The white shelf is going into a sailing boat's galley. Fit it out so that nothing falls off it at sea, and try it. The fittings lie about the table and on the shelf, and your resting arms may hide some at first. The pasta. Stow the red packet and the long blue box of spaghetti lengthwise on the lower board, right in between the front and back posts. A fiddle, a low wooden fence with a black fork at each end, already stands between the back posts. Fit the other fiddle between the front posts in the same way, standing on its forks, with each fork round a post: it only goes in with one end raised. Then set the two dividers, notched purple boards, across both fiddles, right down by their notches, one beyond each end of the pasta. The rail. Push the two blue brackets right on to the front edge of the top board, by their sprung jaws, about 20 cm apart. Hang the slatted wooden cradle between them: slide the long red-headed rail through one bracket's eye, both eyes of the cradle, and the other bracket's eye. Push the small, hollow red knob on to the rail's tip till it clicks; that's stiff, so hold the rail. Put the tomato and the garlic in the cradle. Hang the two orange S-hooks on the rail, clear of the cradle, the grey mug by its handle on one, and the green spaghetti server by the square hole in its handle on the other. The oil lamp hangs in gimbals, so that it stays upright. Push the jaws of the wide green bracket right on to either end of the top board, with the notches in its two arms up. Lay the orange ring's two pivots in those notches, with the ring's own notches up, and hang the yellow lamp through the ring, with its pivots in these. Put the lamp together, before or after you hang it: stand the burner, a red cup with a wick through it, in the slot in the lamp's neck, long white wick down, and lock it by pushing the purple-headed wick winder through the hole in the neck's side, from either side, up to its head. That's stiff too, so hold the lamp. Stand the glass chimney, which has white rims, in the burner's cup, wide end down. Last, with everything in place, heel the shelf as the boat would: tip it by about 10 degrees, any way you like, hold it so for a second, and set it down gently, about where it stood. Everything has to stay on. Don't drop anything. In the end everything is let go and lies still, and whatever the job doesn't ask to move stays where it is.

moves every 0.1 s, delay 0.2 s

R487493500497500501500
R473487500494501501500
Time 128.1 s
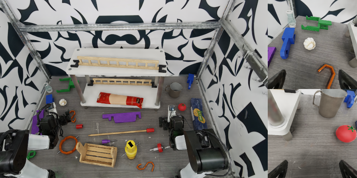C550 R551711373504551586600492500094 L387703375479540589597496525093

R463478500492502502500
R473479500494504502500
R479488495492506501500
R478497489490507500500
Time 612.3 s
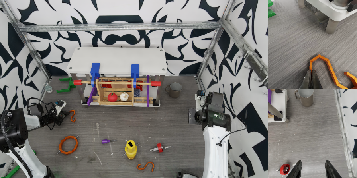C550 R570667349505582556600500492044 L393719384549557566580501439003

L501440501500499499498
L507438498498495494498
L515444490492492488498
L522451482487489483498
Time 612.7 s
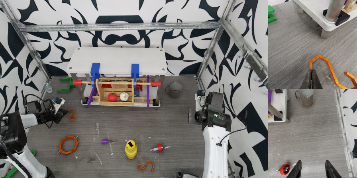C550 R570667349505582556600500492044 L395707383550557565580499440004

L524454479485488481498
L525454477485487480498
L525454476485486479498
L526455476484485479498
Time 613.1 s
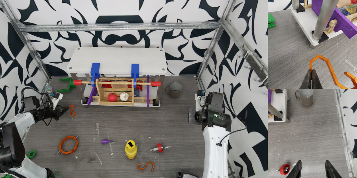C550 R570667349505582556600500492044 L403693377554557563583479448004

L527457475484485479498
L527459476484484479498
L525460478484484479498
L523461480484483479498
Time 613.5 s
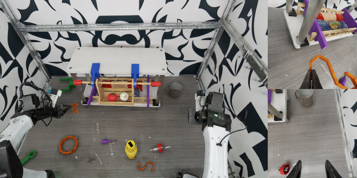C550 R570667349505582556600500492044 L413680370558554561582457462004

L522462482484483479498
L521461485485483479498
L519459488486482480498
L517457492487482480498
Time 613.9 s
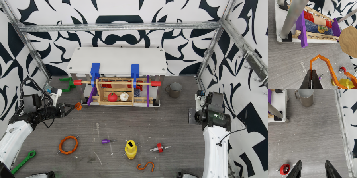C550 R570667349505582556600500492044 L423671363561552560574436480004

L516454494489482480498
L515455497490482480498
L514456498490481480498
L512456500490481480498
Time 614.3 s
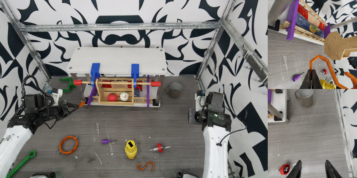C550 R570667349505582556600500492044 L430663359563550560562422501004

L510456502490481480498
L509456504491481479498
L508457504491481479498
L507459505492481480498
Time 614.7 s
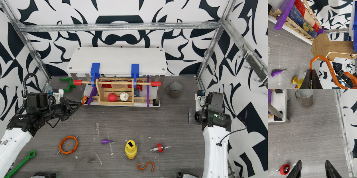C550 R570667349505582556600500492044 L437656358563548561545413521004

L506457507494482480498
L504457508495482480498
L503458510496483481498
L502461513497484482498
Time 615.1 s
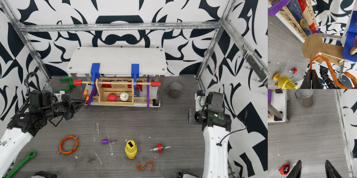C550 R570667349505582556600500492044 L441652358562547563526412540004

L502464516498485483498
L499469515501488488498
L497474515504491492498
L496475514507494495498
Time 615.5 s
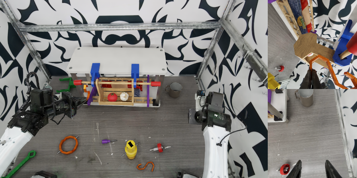C550 R570667349505582556600500492044 L443649360561545565509414551004

L496476514508496496498
L496478515509496497498
L496479515509497497498
L497480514509497497498
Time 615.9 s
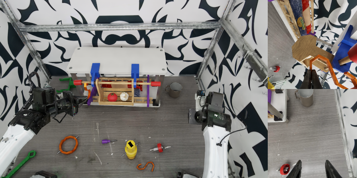C550 R570667349505582556600500492044 L444649362560545566506415552004

L496480511508497498498
L496480508507497498498
L495480507507497498498
L495480507507497498498
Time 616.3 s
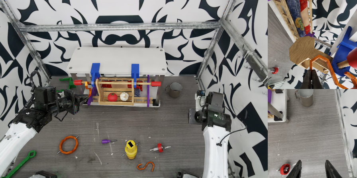C550 R570667349505582556600500492044 L444649364560544567506414551004

L495480507507497498498
L495480507507497498498
L495480506507497498498
L495481506507498498498
L496484504506498499498
L497485503505498499498
